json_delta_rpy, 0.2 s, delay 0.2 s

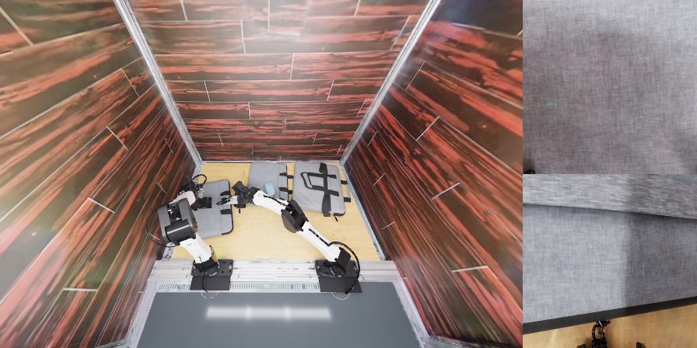R 362 237 22, 23 53 -82, 93 14 35, 31. L 331 436 41, 30 4 -95, 13 -99 -1, 89. Camera -118 52 907, 63 1 -78, 1 -100 -1

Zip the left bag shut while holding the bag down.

{"right": {"position": {"x": 0.1, "y": -0.3, "z": 0.0}, "grip": 0.31}, "left": {"grip": 0.95}}
